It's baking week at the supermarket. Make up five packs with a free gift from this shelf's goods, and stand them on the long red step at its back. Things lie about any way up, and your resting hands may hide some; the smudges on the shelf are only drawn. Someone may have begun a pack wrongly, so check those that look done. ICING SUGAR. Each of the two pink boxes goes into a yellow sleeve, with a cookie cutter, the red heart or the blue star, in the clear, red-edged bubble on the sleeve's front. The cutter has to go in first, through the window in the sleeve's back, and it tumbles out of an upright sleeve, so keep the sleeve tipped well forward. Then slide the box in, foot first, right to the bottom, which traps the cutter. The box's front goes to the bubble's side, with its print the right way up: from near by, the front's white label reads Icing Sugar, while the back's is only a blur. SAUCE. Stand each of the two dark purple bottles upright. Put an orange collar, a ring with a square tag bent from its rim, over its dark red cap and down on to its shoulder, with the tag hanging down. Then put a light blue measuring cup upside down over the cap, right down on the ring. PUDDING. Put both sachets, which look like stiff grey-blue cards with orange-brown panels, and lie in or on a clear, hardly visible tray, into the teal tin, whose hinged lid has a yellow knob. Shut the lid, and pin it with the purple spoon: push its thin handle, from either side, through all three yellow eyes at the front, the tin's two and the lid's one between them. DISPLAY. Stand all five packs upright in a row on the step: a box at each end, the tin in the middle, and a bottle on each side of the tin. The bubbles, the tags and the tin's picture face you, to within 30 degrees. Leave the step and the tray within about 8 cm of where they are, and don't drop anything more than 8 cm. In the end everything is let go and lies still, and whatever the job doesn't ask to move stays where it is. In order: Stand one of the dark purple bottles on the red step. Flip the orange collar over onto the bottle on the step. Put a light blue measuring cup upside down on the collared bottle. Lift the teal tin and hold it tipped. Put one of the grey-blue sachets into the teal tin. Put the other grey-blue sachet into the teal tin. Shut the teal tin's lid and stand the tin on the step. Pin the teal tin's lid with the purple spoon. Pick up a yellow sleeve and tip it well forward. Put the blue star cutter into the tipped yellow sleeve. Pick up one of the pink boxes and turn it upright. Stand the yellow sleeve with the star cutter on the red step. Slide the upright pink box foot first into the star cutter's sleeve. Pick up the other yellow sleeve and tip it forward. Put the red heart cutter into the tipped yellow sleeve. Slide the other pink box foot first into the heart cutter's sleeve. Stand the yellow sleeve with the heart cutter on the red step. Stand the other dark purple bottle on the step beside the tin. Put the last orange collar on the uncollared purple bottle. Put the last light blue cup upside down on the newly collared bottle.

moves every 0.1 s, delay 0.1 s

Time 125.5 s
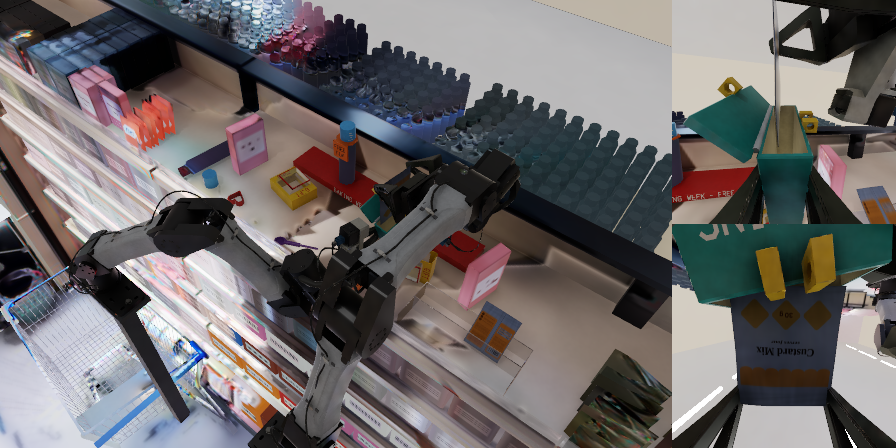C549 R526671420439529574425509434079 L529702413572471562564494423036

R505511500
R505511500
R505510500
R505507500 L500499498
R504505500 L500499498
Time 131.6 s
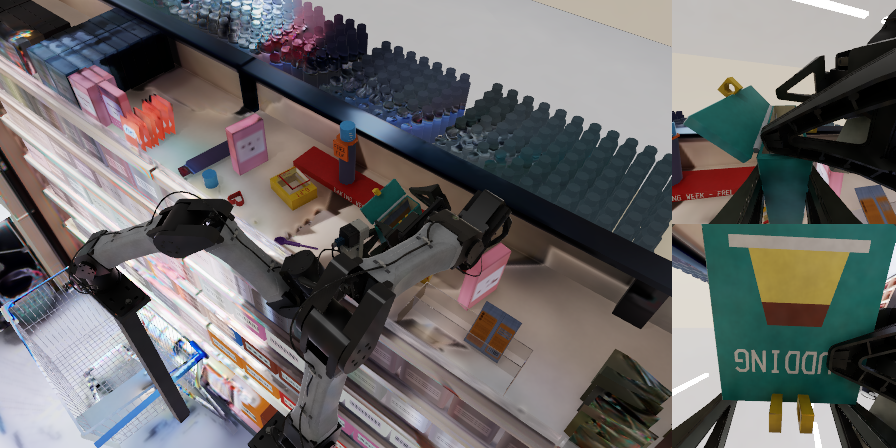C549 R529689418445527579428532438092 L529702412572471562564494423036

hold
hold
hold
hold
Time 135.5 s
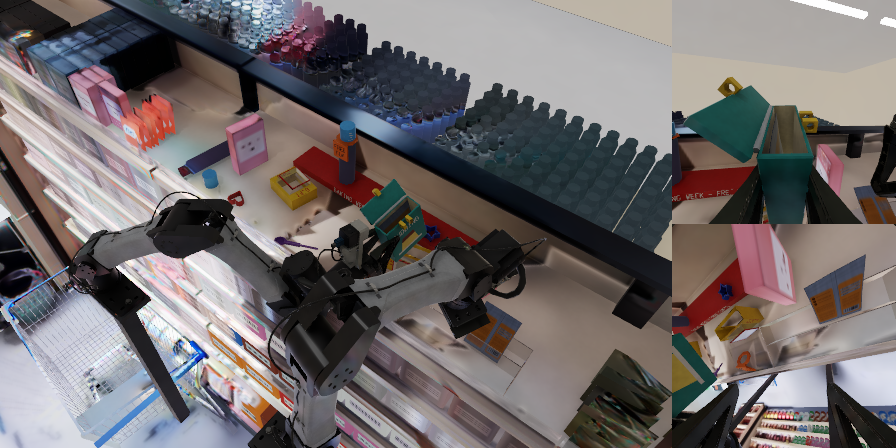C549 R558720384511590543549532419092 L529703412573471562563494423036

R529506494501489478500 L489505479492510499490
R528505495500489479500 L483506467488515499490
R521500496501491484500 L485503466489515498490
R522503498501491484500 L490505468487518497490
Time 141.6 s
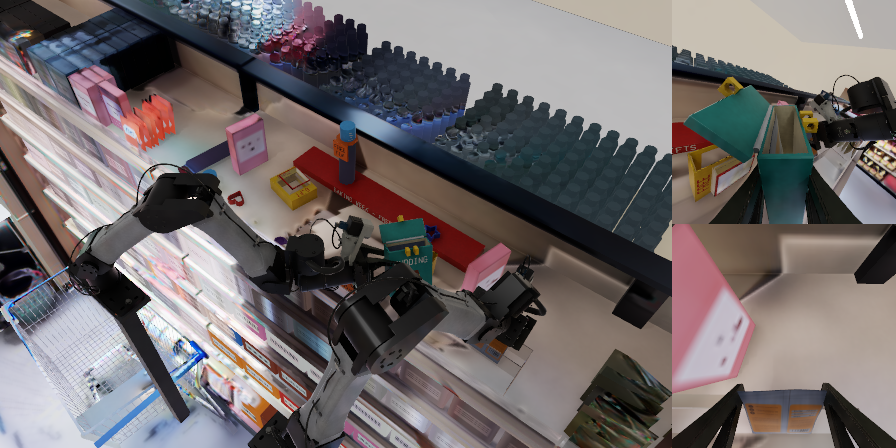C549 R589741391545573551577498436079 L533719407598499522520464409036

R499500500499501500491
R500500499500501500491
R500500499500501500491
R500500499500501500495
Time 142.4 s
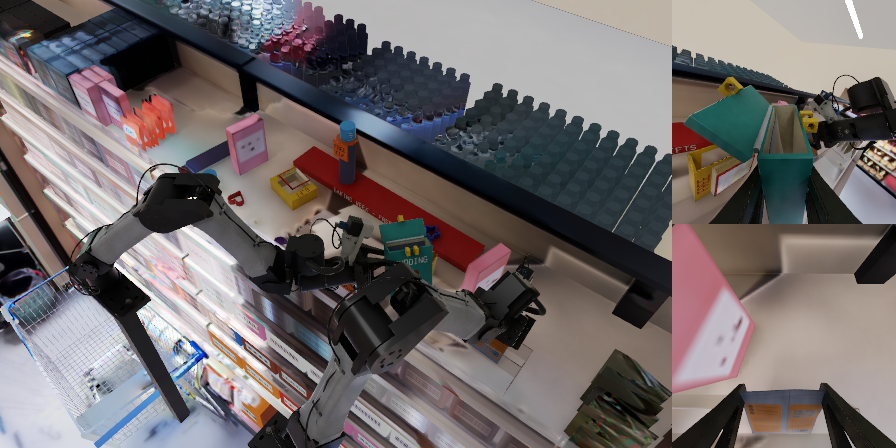C549 R589741391545573551577498436077 L533719407598499522520464409036

R499501499
R500499500 L501501498500501500490
R501497500 L502502497
R503488503 L504504494499502501490
R506479505501500499500 L505508492498503502490
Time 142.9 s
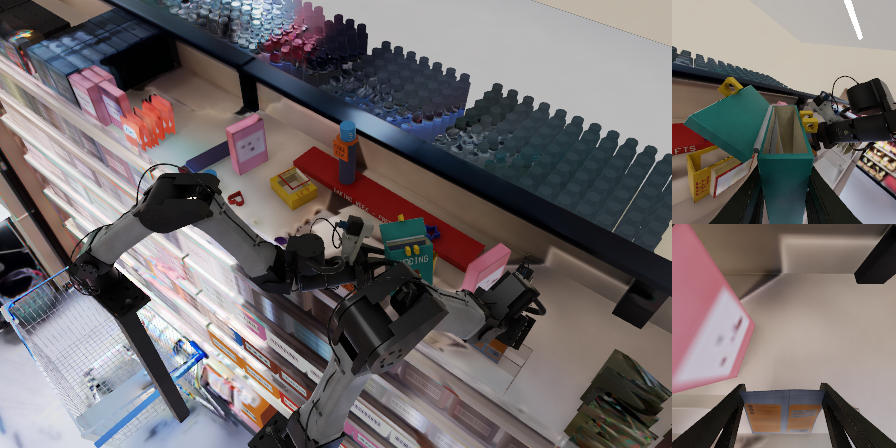C549 R589741391544574551577498436077 L533717407598498522519463409036

R509468508 L504511492499503503490
R510460510502500497500 L502514493499503504490
R509451510502500496500 L501516493500503504490
R508443509503500495500 L501515494500502504490
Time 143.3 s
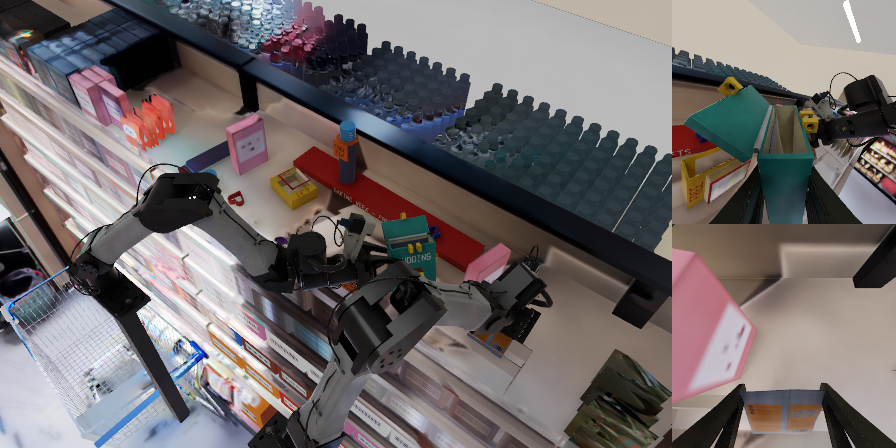C549 R590734393542576550577499436077 L534717407598498521519462409036

R507450506503500495500 L501515494501502504490
R505447506504499495500 L501515494501502504490
R500447505503498497500 L501513494501502503490
R500454505503498497500 L500510496
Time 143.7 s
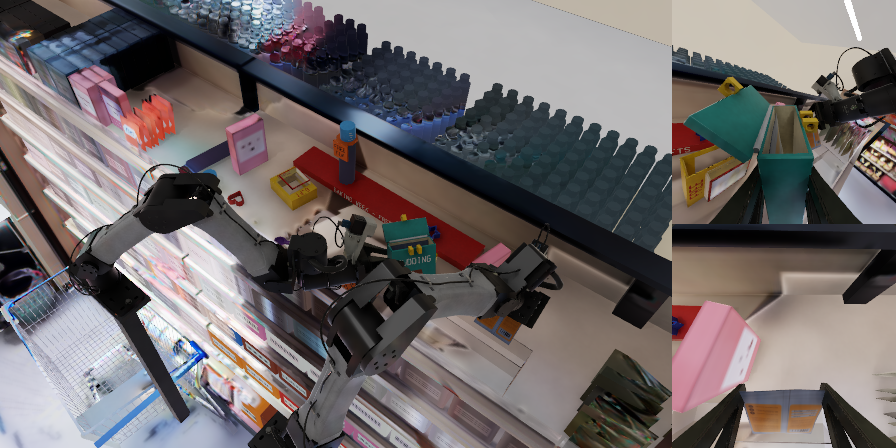C549 R591725394542576550577499437077 L534719406598500521519463409036

R494448505507493495500 L500506498
R485446504509489497500
R479445502510486498500
R477441506511483497500
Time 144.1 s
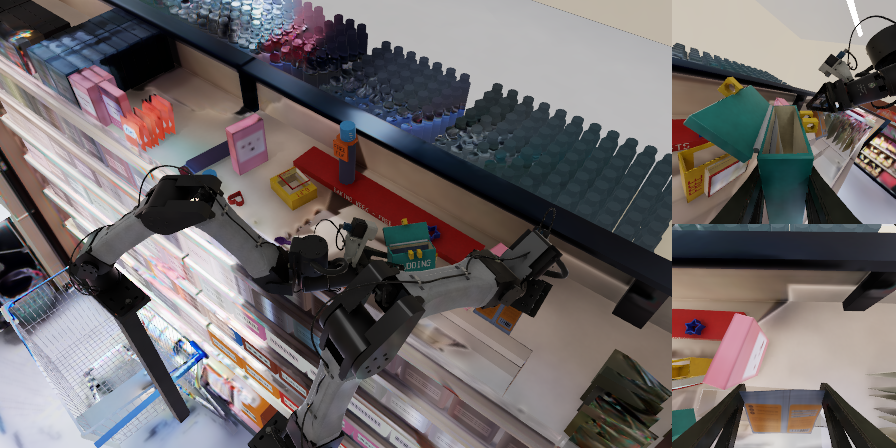C549 R586713396537573557583503444077 L534720406598501520519463409036

R475442505512483497500
R474445505512483497500
R470449508512483498500
R468451512512483499500
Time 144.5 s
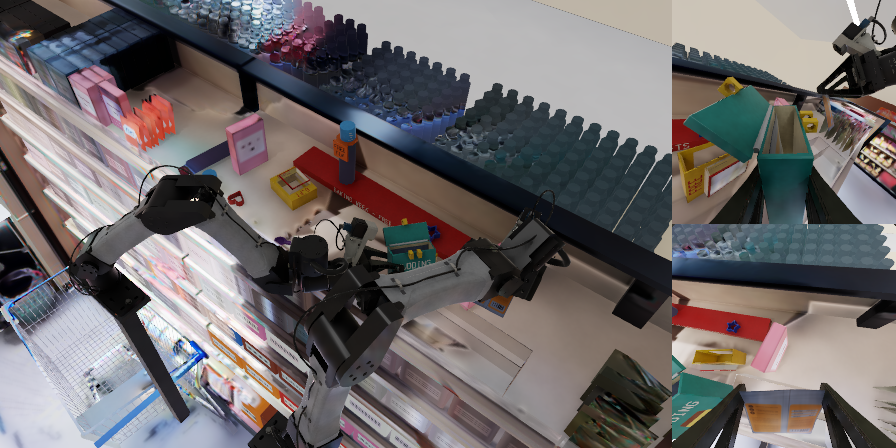C549 R578701397526568568590508457077 L534720406598501520519463409036

R466453514512483499500
R464455518512483499500
R460457522511482500500
R458458525511482500500
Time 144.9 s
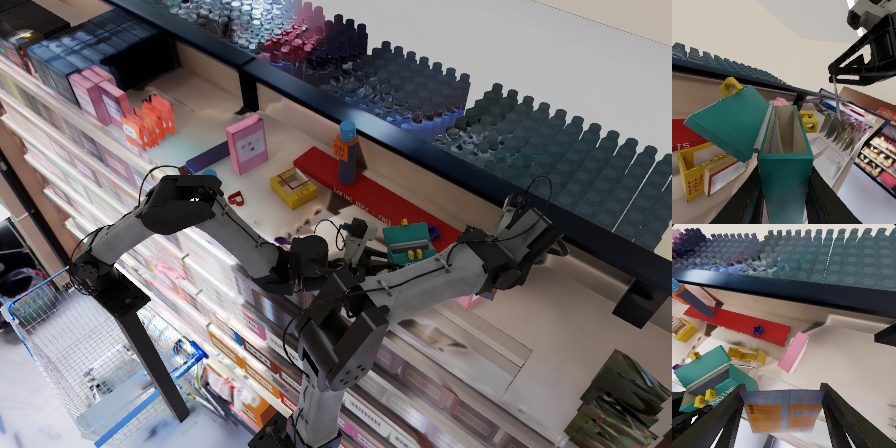C549 R570693401516564575594513469077 L534720406598501520519463409036

R458461526511483500500
R458464526511484500500
R458466526510484501500
R469472517508489501500
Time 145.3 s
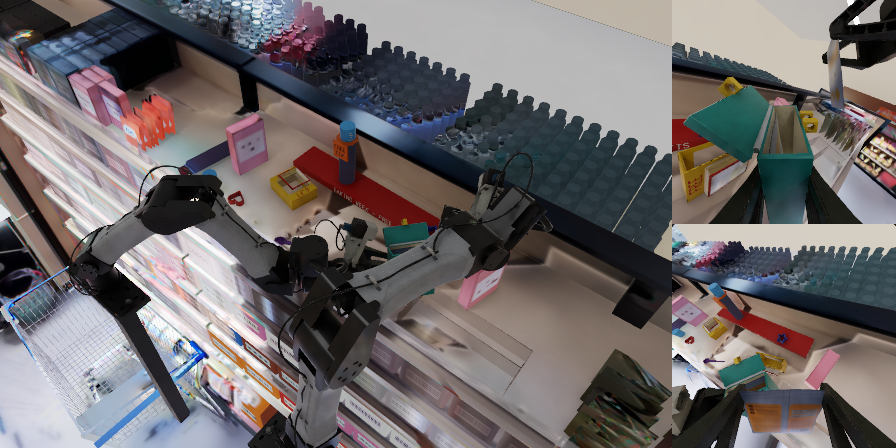C549 R558686411501557582598516487077 L534720406598501520519463409036

R470473518508490501500
R468476521508490502500
R463474528509488502500
R472476520508491502500
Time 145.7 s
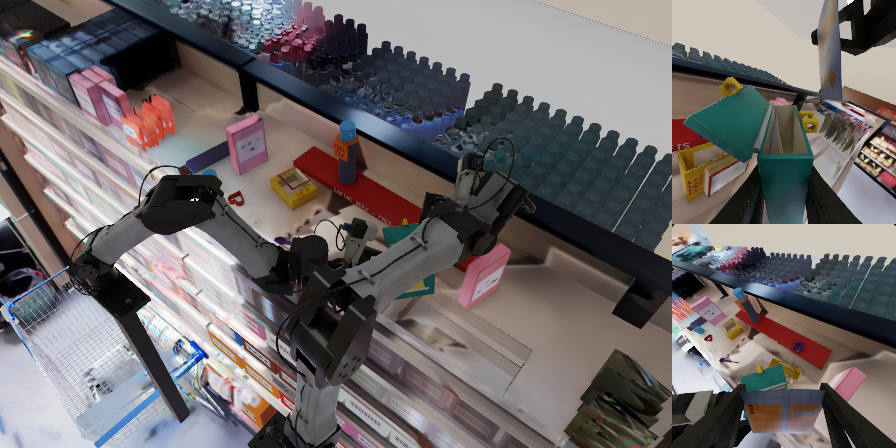C549 R550683418493554584598518496077 L534720406598501520519463409036

R474481519507491502500
R475487519506492502500
R474489521506491502500
R482499511504493503500
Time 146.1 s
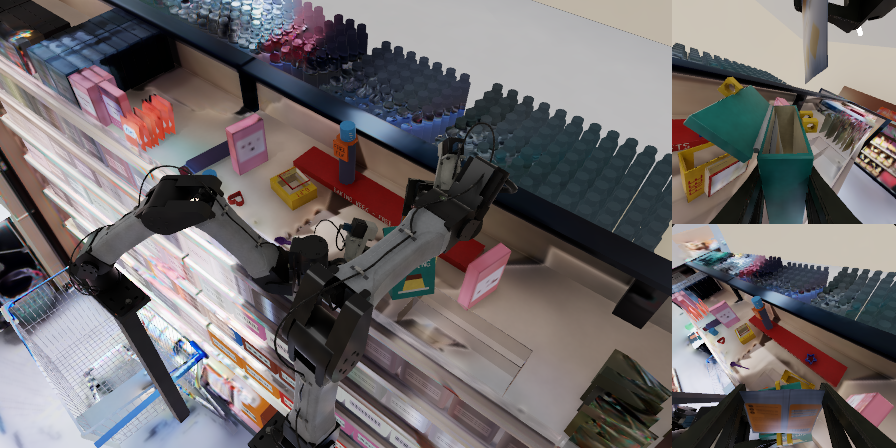C549 R541680425486549586598517507077 L534720406598501520519463409036

R492508502503496503500
R497515496501498503500
R497520493499499504500
R497513493500499503500
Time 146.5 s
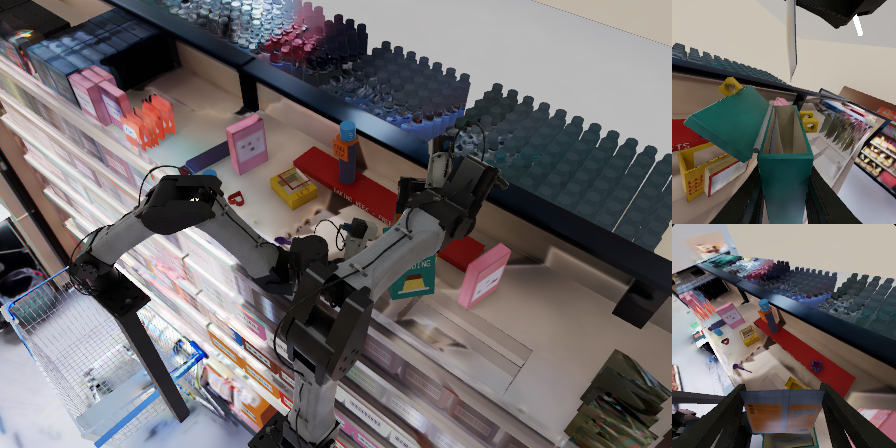C549 R540684426484548586598517509077 L534720406598501520519463409036

R497508493
R497506492
R498505491
R499504491
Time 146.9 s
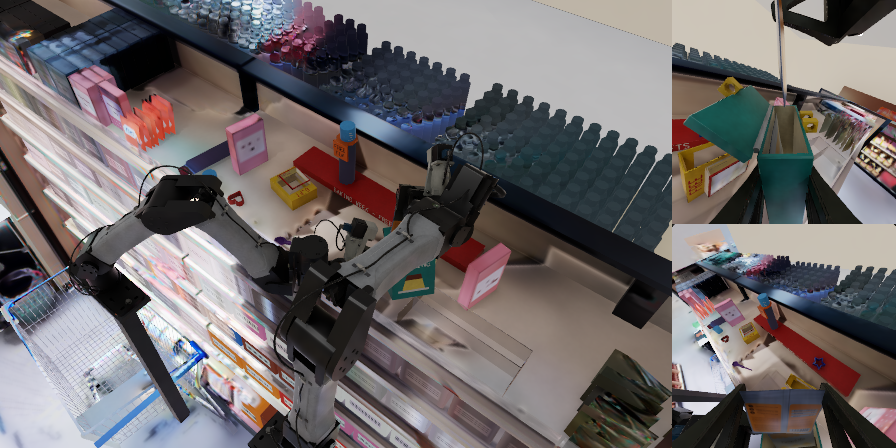C549 R540688425483548586598519509077 L534720406598501520519463409036

R500501491502499500500
R499499491
R499496492
R498495493
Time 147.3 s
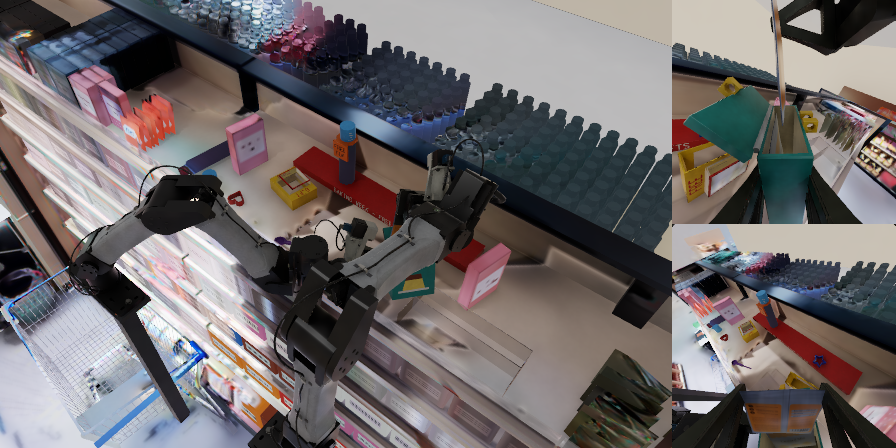C549 R540689425483549586598519509077 L534720406598501520519463409036

R498494493
R498494493
R498494493
R499494494
R499496496
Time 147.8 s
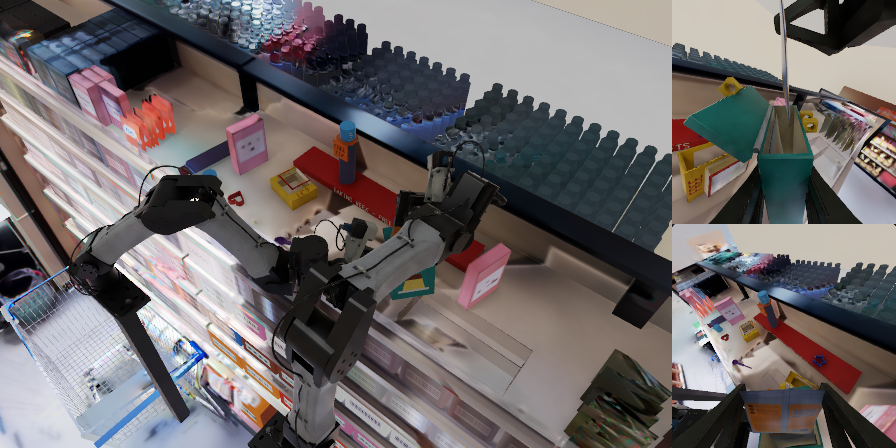C549 R540687423483547587598518510077 L534720406598501520519463409036

R499499498
hold
hold
hold
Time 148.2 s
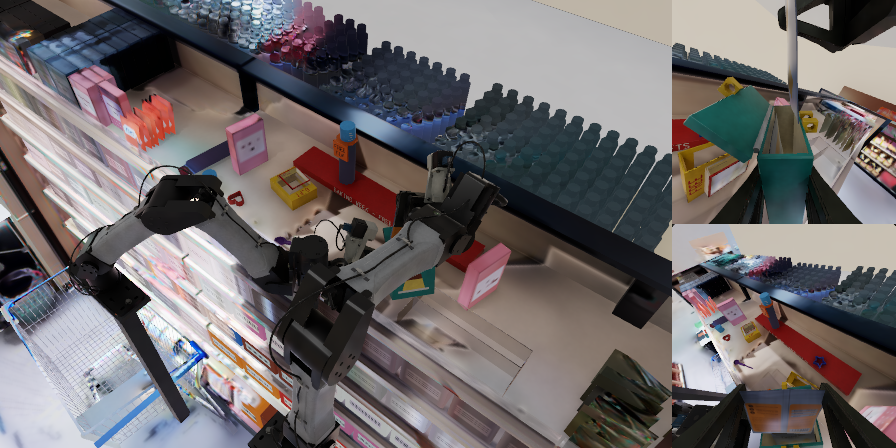C549 R540687423482547587598518510077 L534720406598501520519463409036

hold
R500501500
hold
R500504499
R500507497501501501500
R501508497
R501508496
R502506497502501502500
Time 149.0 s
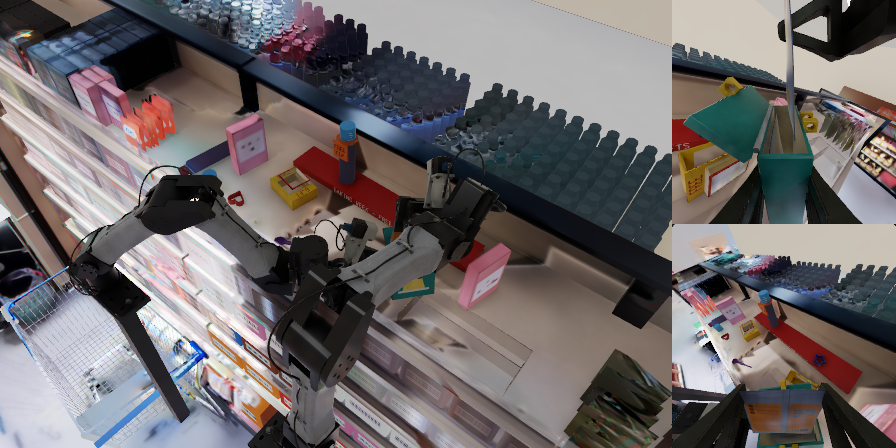C549 R540691422483546587598518510077 L534720406598501520519463409036

R502505497
R501503498
R501501500501500501500
R502499501
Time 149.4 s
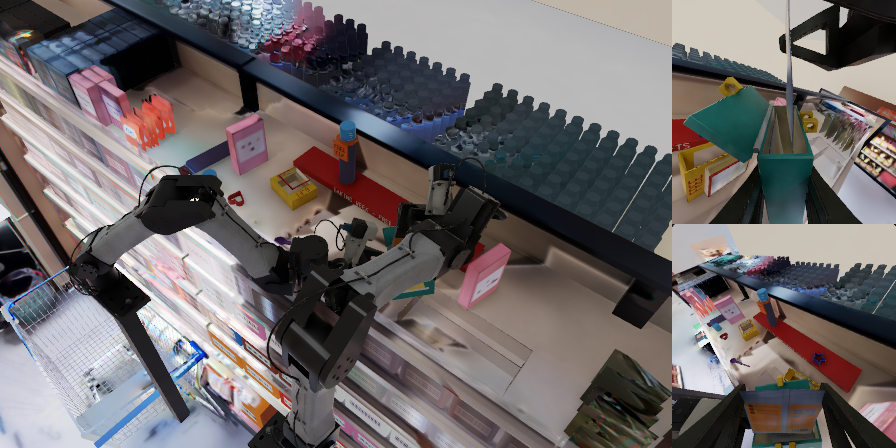C549 R541692421483545588598518510077 L534720406598501520519463409036

R504499501
R506500501
R507500502
R507501503
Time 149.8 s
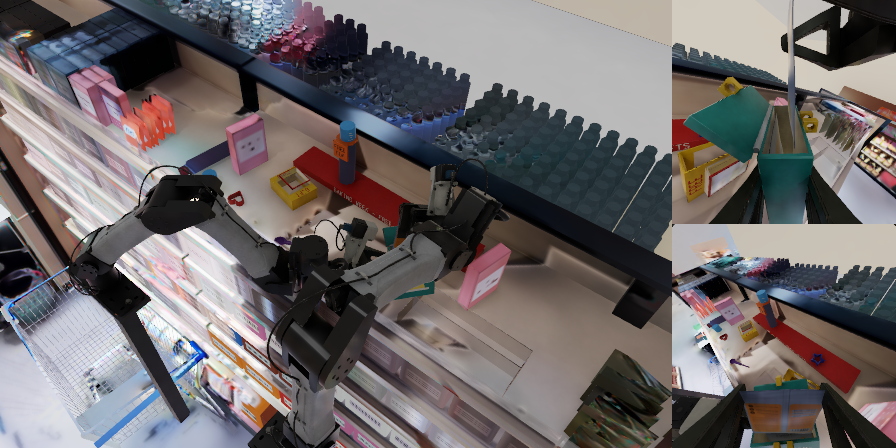C549 R542692421483544588598518509077 L534720406598501520519463409036

R507502504
R506504504
R505506504
R504509503
